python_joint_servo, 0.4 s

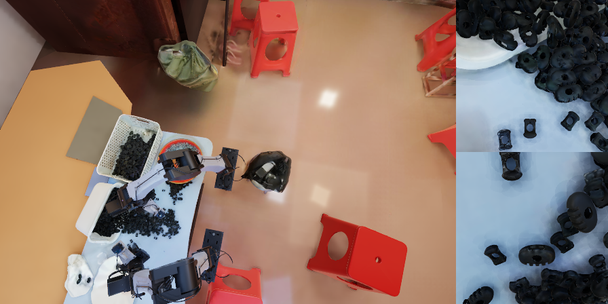R joints 36 119 89 -59 5 -116, 327 22 36, 6 -5 -100, 47 88 -2, 33. L joints 25 95 42 -14 42 55, 335 229 34, 54 -48 -69, -65 -76 2, 22. Camera -53 49 1115, 5 -29 -96, -98 -19 0
right.servo_j([0.630, 2.071, 1.558, -1.037, 0.082, -2.029])
right.gripper.move(0.033)
left.servo_j([0.428, 1.653, 0.729, -0.240, 0.725, 0.963])
left.gripper.move(0.022)

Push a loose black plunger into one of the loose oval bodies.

right.servo_j([0.668, 2.075, 1.494, -0.968, 0.083, -2.010])
right.gripper.move(0.032)
left.servo_j([0.374, 1.732, 0.731, -0.125, 0.702, 0.900])
